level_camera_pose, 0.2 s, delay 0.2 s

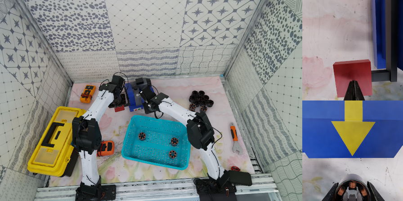R -9 906 553, -9 89 44, 96 -4 28, 43. L -211 881 563, -7 95 29, 98 2 19, 2. Camera 995, -1 83 56, 100 1 0
R498726388491589544596496528043 L447720391493595529598502519002

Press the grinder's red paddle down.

R496727394487584552596498527032
